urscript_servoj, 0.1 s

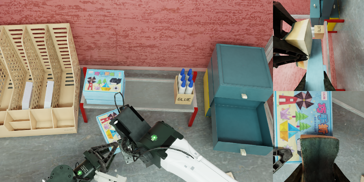R joints 48 100 95 -62 11 21, 298 -20 197, 41 15 -90, 42 -90 4, 48. L joints -39 89 19 71 5 90, 298 43 173, 72 -70 0, 0 0 -100, 25. Camera -22 -14 925, 58 -1 -82, 2 -100 2
servoj([0.8445, 1.7522, 1.6664, -1.0788, 0.1974, 0.3596]) # right
rq_move(125) # right
servoj([-0.6845, 1.5503, 0.3274, 1.2309, 0.0849, 1.5787]) # left
rq_move(186) # left

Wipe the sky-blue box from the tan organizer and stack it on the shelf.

servoj([0.8051, 1.8082, 1.6592, -1.0029, 0.1431, 0.3509]) # right
rq_move(141) # right
servoj([-0.6905, 1.5605, 0.3346, 1.2441, 0.0826, 1.5663]) # left
rq_move(255) # left
